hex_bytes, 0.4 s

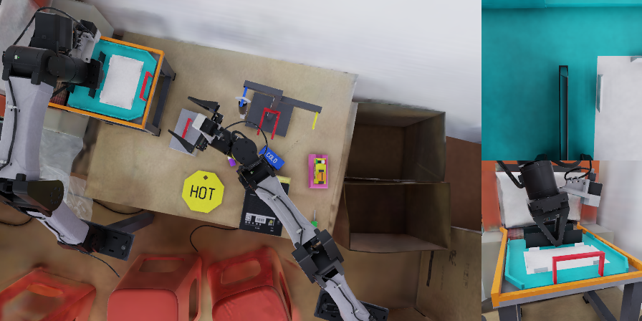R -147 800 160, -86 -11 50, 50 0 86, 92. L -377 824 275, 6 97 24, 97 0 -24, 21. Camera 1010, 0 100 6, 100 0 0

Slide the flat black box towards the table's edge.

80080080080080080000081080272E82289C80AC33
